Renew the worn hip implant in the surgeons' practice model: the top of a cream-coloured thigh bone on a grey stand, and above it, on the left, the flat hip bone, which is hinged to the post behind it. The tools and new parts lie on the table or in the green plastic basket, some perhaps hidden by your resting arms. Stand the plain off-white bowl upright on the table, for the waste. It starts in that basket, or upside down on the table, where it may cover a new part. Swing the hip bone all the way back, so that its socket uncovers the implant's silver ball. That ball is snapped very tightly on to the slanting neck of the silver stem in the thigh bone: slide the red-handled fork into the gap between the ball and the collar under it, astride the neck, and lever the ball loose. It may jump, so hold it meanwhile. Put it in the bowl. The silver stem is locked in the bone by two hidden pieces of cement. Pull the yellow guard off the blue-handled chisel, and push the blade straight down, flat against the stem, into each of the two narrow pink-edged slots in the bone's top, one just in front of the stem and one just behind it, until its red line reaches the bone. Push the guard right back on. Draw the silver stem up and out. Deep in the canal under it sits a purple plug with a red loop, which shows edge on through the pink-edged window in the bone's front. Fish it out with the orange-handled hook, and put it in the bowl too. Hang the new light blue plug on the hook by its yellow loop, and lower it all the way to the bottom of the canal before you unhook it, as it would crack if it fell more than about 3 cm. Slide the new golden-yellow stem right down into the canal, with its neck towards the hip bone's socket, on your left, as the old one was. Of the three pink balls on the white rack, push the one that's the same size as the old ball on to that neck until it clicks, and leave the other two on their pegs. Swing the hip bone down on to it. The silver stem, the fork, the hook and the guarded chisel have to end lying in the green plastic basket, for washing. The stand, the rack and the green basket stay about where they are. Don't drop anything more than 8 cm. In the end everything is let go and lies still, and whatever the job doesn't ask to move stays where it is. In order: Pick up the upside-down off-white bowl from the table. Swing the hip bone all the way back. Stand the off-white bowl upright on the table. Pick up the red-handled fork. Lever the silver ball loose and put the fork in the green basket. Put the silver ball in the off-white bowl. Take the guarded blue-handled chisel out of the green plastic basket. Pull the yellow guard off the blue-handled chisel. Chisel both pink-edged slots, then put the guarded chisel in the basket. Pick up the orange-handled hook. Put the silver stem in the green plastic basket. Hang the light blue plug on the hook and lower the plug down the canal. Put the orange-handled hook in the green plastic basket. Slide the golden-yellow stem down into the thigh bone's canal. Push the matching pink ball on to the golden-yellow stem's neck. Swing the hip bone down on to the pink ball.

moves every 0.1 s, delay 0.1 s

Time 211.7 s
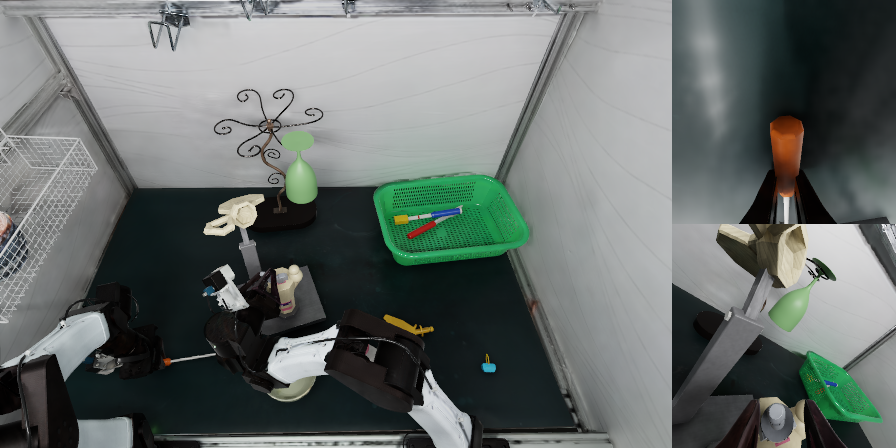C549 R463674365517502598576436488035 L403718335517598510483493598016

R500502503
L499499502
hold
hold
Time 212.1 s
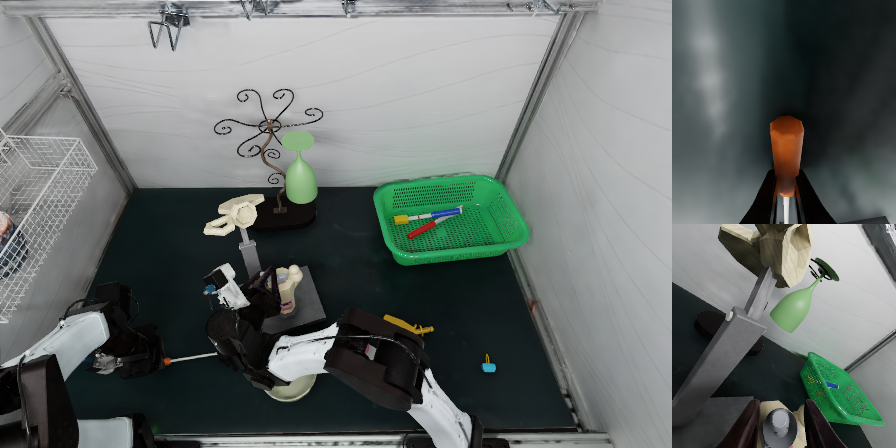C549 R463674366516502599576436489035 L403718335516598510483493598016

hold
hold
R500501499500501499466 L501497497499499500490
R500501499500501499466 L502493493497499499490
R500501499500501500486 L502487492497500499490
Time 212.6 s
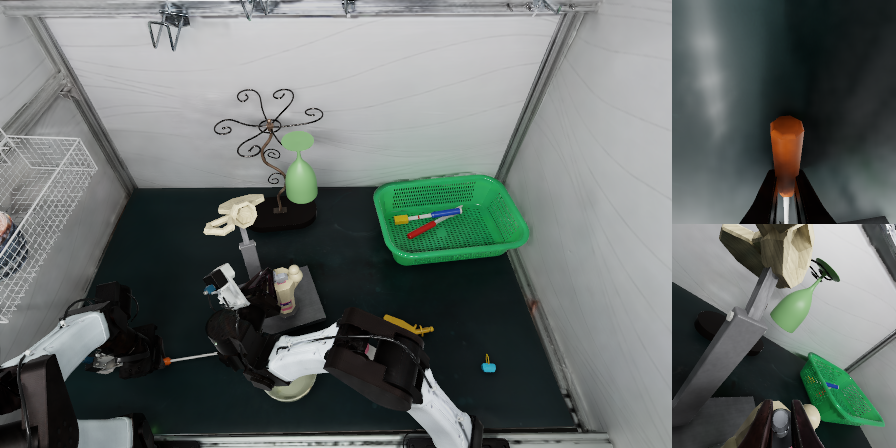C549 R463674366516502599576435489014 L403718335517598510482493598016

R501500499500501500490 L502483493
R501500499500501500490 L502482494
R501500500500501500490 L502486494
L502490495
